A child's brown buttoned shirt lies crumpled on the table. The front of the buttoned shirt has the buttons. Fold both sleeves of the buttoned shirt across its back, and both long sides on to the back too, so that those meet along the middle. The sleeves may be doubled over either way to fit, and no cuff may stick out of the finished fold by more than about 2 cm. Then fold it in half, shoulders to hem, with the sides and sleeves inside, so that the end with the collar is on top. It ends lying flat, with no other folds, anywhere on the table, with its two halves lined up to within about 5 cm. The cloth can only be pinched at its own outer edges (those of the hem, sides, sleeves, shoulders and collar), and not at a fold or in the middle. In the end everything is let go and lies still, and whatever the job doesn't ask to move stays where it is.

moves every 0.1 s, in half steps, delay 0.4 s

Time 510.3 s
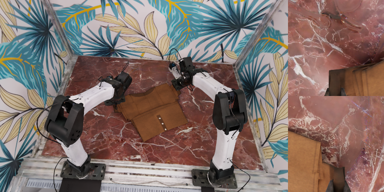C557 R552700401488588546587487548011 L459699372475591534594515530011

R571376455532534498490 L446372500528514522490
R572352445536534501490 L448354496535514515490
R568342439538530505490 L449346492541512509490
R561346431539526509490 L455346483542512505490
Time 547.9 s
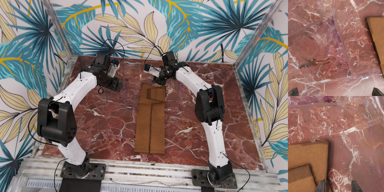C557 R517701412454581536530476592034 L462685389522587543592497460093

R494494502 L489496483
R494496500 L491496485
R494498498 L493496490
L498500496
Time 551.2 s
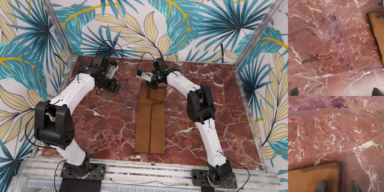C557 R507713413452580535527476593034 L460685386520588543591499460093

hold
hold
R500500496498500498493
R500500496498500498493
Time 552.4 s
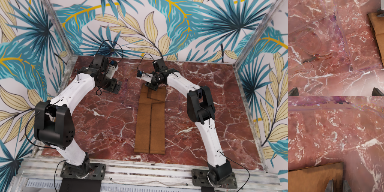C557 R507715413452581535527476593013 L460685386520588543591499460093

R498494504
R498496504
R498498502502500502491
R498498502502500502491
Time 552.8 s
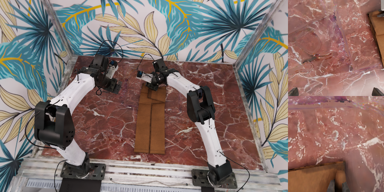C557 R507715412453581534527477593009 L460685386520588543591499460093

R498498502502500502492
R498498502
hold
hold
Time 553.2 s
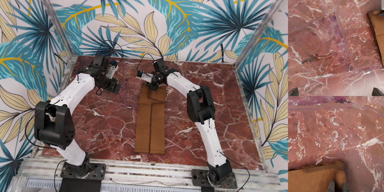C557 R507714412453581534527477593009 L460685386520588543591499460093

hold
hold
hold
hold
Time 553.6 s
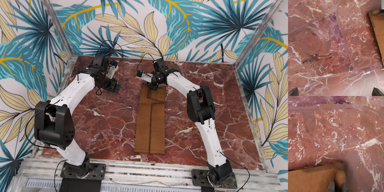C557 R507714413452581535528476593009 L460685386520588543591499460093

hold
hold
hold
hold
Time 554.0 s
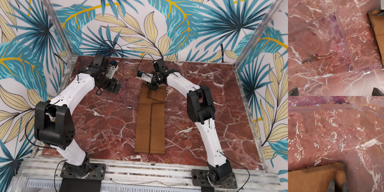C557 R507715413452581535528476593009 L460685386520588543591499460093

R500496498
hold
R500496500
R500496500
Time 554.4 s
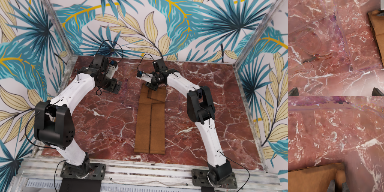C557 R507715413452581535528476593009 L460685386520588543591499460093

R498496500
R498496500
R498496500
R500496500
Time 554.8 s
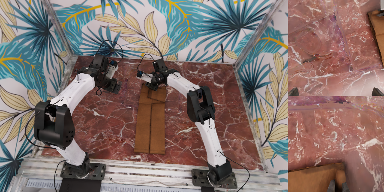C557 R507715413452581535528476593009 L460685386520588543591499460093

R500496500
R500496500
R498496500
R500496500
R500496500
R500496500
R498496500
R498496500
R498496500
R500496502
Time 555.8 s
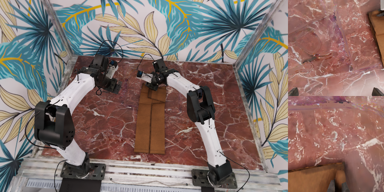C557 R507715413452581535528476593009 L460685386520588543591499460093

R500496502
R500496502
R498496500
R498496502
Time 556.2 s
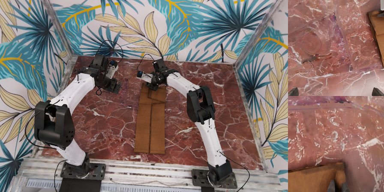C557 R507715412452581535528476593009 L460685386520588543591499460093

R498496502
R500496502
hold
hold
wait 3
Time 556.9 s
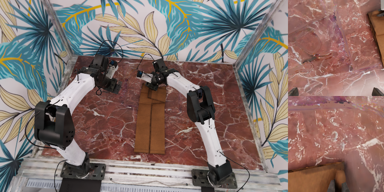C557 R507715412452581534528476593009 L460685386520588543591499460093

R498498500500500500520
R498498500500500500520
R500498502500500500516
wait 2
R500504498
R500490496490500505500
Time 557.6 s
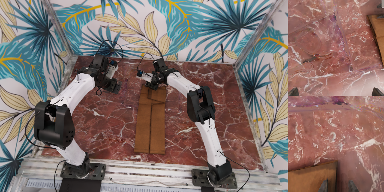C557 R507714413452580535528476593027 L460685386520588543591499460093

R500478496481498509500
R498468496475498514507
R502482494467498514507
R509524481466500506500
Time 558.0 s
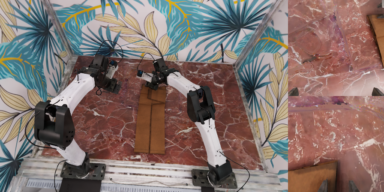C557 R507714413452581535528476593027 L460685386520588543591499460093

R508556471468500500500
R508572465471500494500
R502564476480498495500
R499556484486498497500
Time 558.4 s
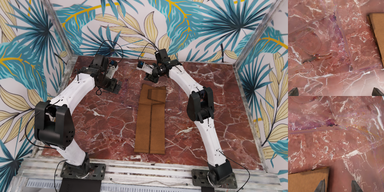C557 R505700417444576533529481594034 L460685386520588543591499460093

R497548490490498499500
R497538492492500499500
R498526494
R498514496
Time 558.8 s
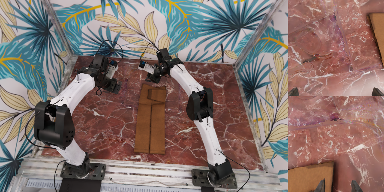C557 R507702414445579526529489595034 L460685386520588543591499460093

R498508496
R498508496
R498506498
hold
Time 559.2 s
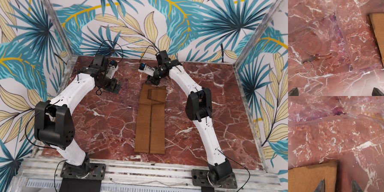C557 R507707413445580523529493595034 L460685386520588543591499460093

R498498502
R498496502
R498496504
R500496502
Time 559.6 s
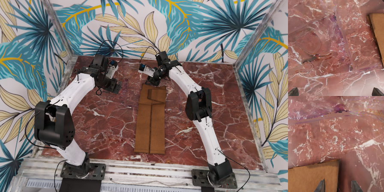C557 R507708413446581522529494595034 L460685386520588543591499460093

R500496502
R500496502
hold
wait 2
R500508498
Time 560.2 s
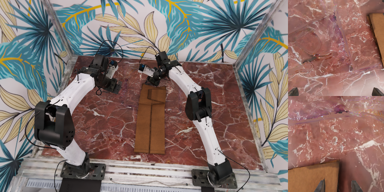C557 R507708413445581522529494595034 L460685386520588543591499460093

R502516496500504500500
R502518494
R498498498504506502500
R500480506508506499500
R502486504506504498500
R502492504506502498500
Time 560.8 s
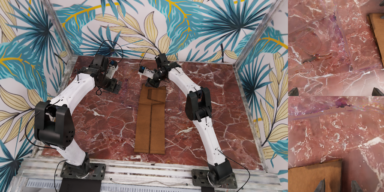C557 R507713412446581520530496595034 L460685386520588543591499460093

R506496502506502496500
R508496499504502496500
R510496497502504494500
R512496495500504494500
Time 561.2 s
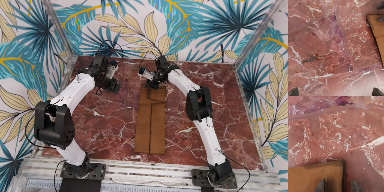C557 R506715412444580522531496595034 L460685386520588543591499460093

R512496493497504492500
R514496493497502492500
R514496493497502492485
R514496493497502492485
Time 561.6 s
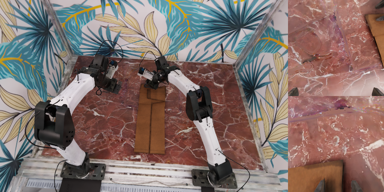C557 R506715413443579524531493595034 L460685386520588543591499460093

R512496497499502492492
R510494499
R508494501
R508494503
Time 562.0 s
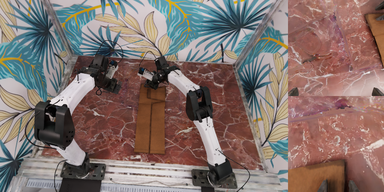C557 R506715412444579523531494595024 L460685386520588543591499460093

R506494504502500500492
R502494504502500502492
R498494502
R494494502
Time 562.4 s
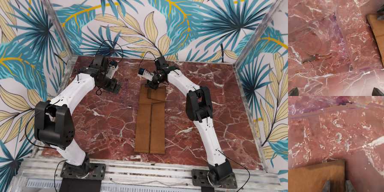C557 R506715411446581523532494595020 L460685386520588543591499460093

R494492502
R494492502
R494492502
R494492502
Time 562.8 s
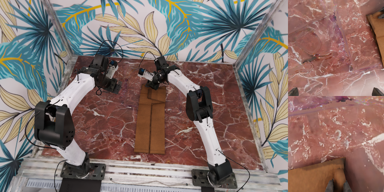C557 R507715411448582523532494595013 L460685386520588543591499460093

R494492502
R494494502
R494494502
R496494502500500502488
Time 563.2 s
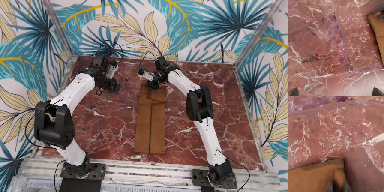C557 R507715411448582523532494594013 L460685386520588543591499460093

R496494502500500502488
R498494502502500500489
R498496502502500500489
R498496502502500500489
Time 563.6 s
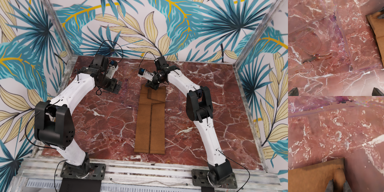C557 R507715411447581523532494595012 L460685386520588543591499460093

R500496502
R500496504
R500496504
R498496502
R500496502
R500496504
R500496504
R500496502
R500496502
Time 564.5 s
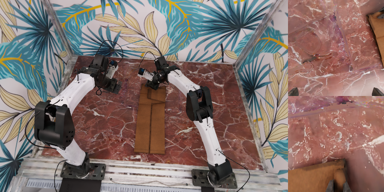C557 R507715411446581523532494595012 L460685386520588543591499460093

R500496502
R500496502
R500496502
R500496502
R500496502
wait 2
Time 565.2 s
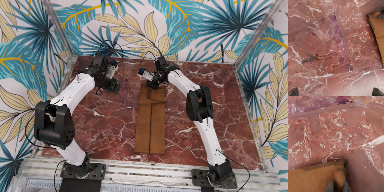C557 R507715411446581523532494595011 L460685386520588543591499460093

hold
hold
hold
hold
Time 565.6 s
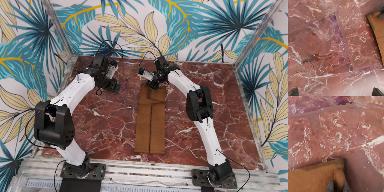C557 R507714411446581523532494595011 L460685386520588543591499460093

hold
hold
hold
hold
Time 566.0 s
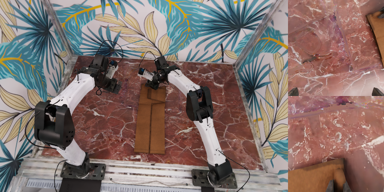C557 R507714411446581524532494595011 L460685386520588543591499460093

hold
hold
hold
hold
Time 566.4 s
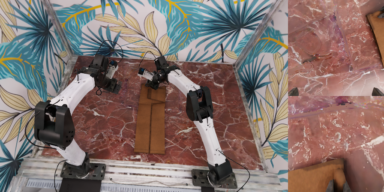C557 R507714411446581524532493595011 L460685386520588543591499460093

hold
R500464496514500501490
R499428492530500502490
R501398480542498503490
R490380479552496504490
R482384467551494506490
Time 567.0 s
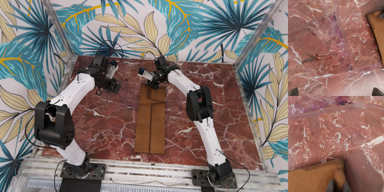C557 R507714411446581524532493595011 L460685386520588543591499460093

R479398455543494507490
R482412439537494507490
R483418429535494508490
R480426413537492507490
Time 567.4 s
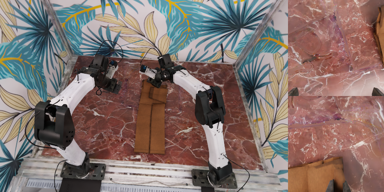C557 R508696407445574539532476592011 L460685386520588543591499460093

R477428407539490507490
R478446411536490505490
R478462423532492504490
R481476433528496504490
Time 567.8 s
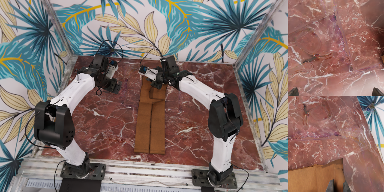C557 R507679395441564550530460587011 L460685386520588543591499460093

R481492433526496502490
R483498429526496500490
R483496427526494500490
R487498455520498501490
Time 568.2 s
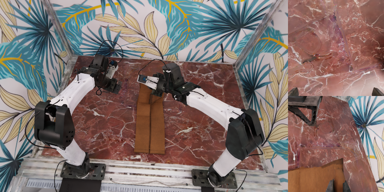C557 R504667379436553556525446580011 L460685386520588543591499460093

R487504455520498501490
R486512449522498500490
R483524427522496498490
R480524421524494498490
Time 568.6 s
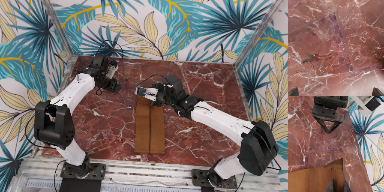C557 R502664365433547558522438575011 L460685386520588543591499460093

R483522427526496500490
R485526431526498500490
R491522459518502501490
R489528461516500501490
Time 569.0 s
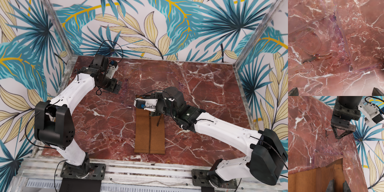C557 R500665354431542559518431570011 L460685386520588543591499460093

R491536457514500499490
R489552437512496497490
R489562433510494495490
R492566440508496495490
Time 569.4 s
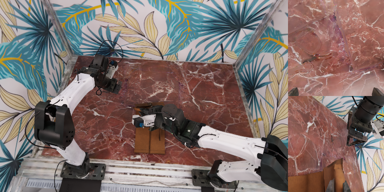C557 R497667341428537559513424563011 L460685386520588543591499460093

R496568444506496496490
R498552466
R502558468504500496490
R504568466504500494490
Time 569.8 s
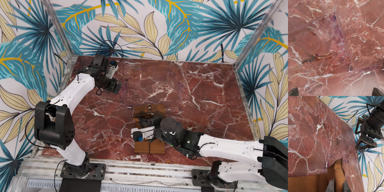C557 R496674331426536557508421560011 L460685386520588543591499460093

R506590451503496490490
R508580465501498490490
R518574471501500490490
R526570468503502490490
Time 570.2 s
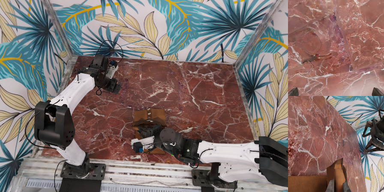C557 R495679323425536555505419559011 L460685386520588543591499460093

R531578460501500488490
R548578464501500484490
R554566476501502484490
R557554482501504486490
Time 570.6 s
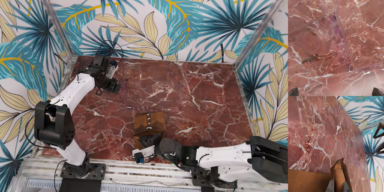C557 R497688316424539553499419558011 L460685386520588543591499460093

R553538490501504488490
R552536496499504486490
R552540500499504484490
R548544501499504482490
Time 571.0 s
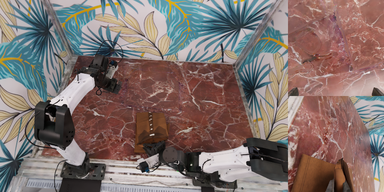C557 R502696310426543551492418557011 L460685386520588543591499460093

R544550499497504480490
R540552501497504480490
R540550501497504480490
R540550501499502480490
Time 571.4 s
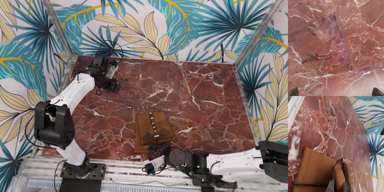C557 R507695309425542551493418556011 L460685386520588543591499460093

R538548499499502482490
R530548500499502482490
R524548498497502484490
R520546499497502484490
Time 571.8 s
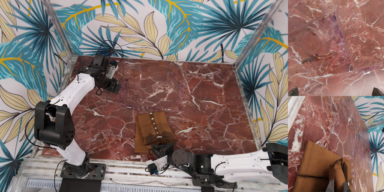C557 R511695309426544552491418557011 L460685386520588543591499460093

R520544501497502486490
R518542501497502486490
R518540501497502488490
R514536499497500488490
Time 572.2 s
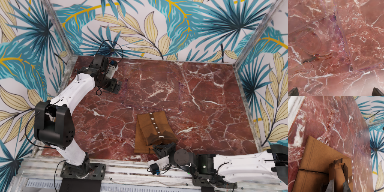C557 R513696309427545552490418557011 L460685386520588543591499460093

R510524499499500492490
R502510500
hold
hold
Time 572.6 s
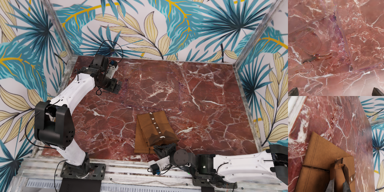C557 R514699309429548552487419557011 L460685386520588543591499460093

R498496500
R498496500
R498496500
R498494500
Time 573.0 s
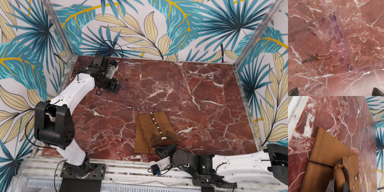C557 R515702309431550552485420558011 L460685386520588543591499460093

R498496500
R498496500
R498496500
hold
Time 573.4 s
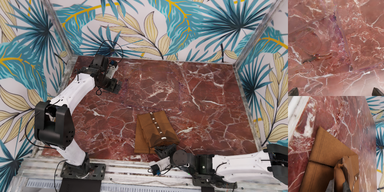C557 R515702309431550552485420557011 L460685386520588543591499460093

hold
hold
R470498500500500504490
R440498500501500508490
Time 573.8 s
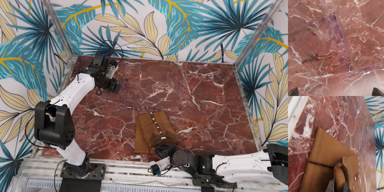C557 R515701309431550552485419557011 L460685386520588543591499460093

R440494502501502510490
R420476504501502518490
R406452509502504528490
R416454508502506526490
R438462506501504520514
R460468505501504518513
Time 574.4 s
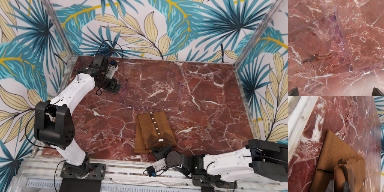C557 R511707308432554550480421558011 L460685386520588543591499460093

R472476504499504512516
R478482504499504510505
R482482503499504508500
R482484501499504508500
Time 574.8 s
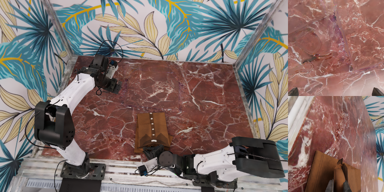C557 R501704309429548551486419557018 L460685386520588543591499460093

R484486501498502506500
R484486501498502506500
R500468494
R517458483
